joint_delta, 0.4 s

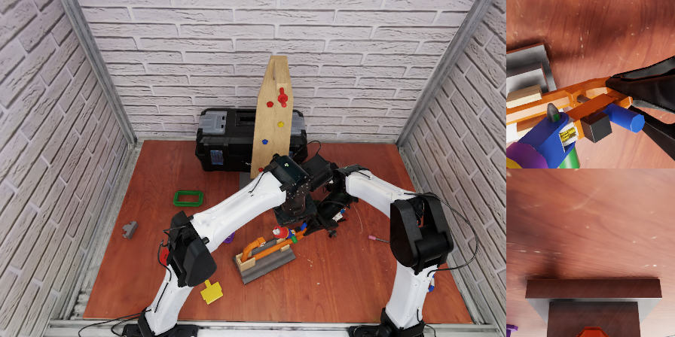R joints 18 112 80 -65 -36 78, 292 -108 74, -27 54 -80, -89 -45 0, 16. L joints -54 121 127 -82 -2 -69, 270 -58 191, 15 -18 -97, 24 -95 21, 0. Camera -116 65 887, 63 -1 -78, 1 -100 1

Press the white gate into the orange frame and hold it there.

R496500500502502500484 L502544530463519408500
